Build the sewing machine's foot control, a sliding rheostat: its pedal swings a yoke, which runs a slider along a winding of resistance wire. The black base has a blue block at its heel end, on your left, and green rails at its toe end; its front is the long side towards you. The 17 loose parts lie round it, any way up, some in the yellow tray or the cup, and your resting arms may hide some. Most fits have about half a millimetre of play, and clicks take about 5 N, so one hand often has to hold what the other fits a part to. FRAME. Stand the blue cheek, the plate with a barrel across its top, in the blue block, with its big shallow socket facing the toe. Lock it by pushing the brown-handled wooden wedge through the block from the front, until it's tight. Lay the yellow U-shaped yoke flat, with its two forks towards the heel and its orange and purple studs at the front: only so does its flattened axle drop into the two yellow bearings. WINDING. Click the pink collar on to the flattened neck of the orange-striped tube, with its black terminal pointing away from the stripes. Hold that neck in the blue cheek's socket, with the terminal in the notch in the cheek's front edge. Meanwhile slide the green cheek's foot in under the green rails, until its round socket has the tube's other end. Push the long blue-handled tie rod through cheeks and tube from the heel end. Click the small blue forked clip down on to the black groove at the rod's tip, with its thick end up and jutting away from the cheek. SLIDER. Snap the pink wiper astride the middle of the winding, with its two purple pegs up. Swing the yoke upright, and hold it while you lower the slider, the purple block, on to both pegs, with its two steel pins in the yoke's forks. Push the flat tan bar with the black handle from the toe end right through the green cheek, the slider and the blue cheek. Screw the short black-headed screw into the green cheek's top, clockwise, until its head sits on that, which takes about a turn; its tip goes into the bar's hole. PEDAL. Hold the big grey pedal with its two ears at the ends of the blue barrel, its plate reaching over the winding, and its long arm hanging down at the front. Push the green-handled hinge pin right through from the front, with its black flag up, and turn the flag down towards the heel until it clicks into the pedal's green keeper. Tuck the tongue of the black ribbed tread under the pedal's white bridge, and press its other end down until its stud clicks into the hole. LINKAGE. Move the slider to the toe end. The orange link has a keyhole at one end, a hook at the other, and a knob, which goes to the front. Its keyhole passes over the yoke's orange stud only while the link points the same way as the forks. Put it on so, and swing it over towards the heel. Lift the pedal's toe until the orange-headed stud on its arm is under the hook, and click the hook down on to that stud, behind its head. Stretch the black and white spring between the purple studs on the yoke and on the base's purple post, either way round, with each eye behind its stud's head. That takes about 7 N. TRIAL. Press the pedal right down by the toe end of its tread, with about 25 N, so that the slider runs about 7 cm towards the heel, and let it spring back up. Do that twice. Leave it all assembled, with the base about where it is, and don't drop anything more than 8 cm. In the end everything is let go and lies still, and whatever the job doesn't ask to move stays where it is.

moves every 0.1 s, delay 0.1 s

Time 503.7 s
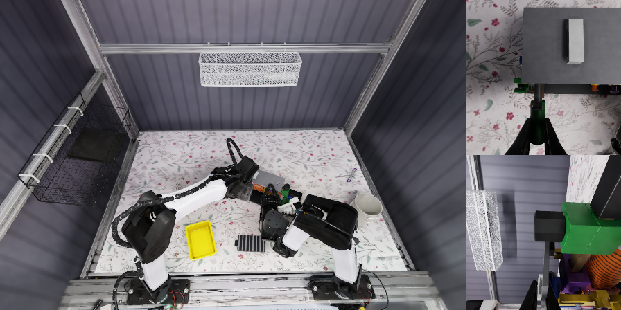C551 R538689360513501599504600499011 L509693358517588544592502460015

L508498512499501497500
L508497512500501497500
L509495512501501496500
L509494513502501496500
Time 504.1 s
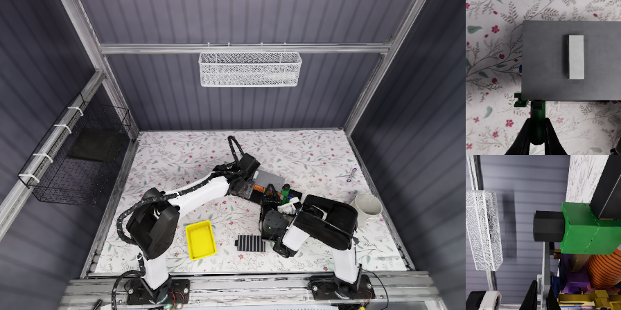C551 R538689360513501599504600499011 L510693360518588544592502460015

L508494511502501496500
L507494509501501496500
L506495507500501497500
L505497504499501498500
L504498502
L503500500497501499500
L503501498497501499500
L503501498497501499500
L503501498497501499500
L503501498497501499500
L503501498497501499500
L503501498497501499500
L502501498497501499500
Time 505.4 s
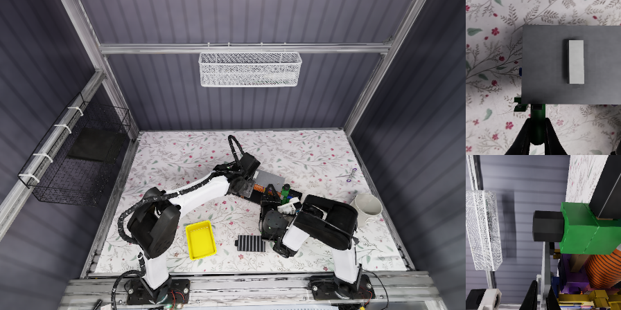C551 R538690360513501599504600498011 L511693361518588544592502460015

L502501498497501499500
L502501498
L502501498
L502501498
